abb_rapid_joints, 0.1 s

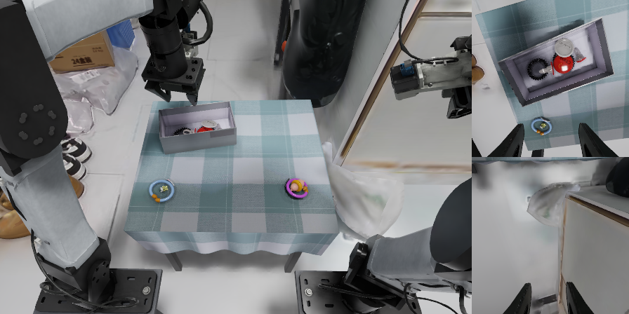R joints -28 75 87 -83 0 -115, 228 -351 269, 29 -15 -94, 95 -3 30, 36. L joints -21 104 94 -72 -2 -10, 349 104 167, 15 -2 -99, -18 -98 -1, 56. Camera -107 -19 571, 60 1 -80, 1 -100 0
T_ROB_R: MoveAbsJ [-27.6,74.7,86.6,-82.8,-0.1,-114.7], vmax, fine, tool0;
T_ROB_R: g_MoveTo 36.2;
T_ROB_L: MoveAbsJ [-20.7,104.2,94.1,-71.5,-2.1,-10.1], vmax, fine, tool0;
T_ROB_L: g_MoveTo 56.2;

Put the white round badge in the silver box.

T_ROB_R: g_MoveTo 36.0;
T_ROB_L: MoveAbsJ [-20.1,101.2,93.3,-72.7,-1.9,-9.3], vmax, fine, tool0;
T_ROB_L: g_MoveTo 57.2;
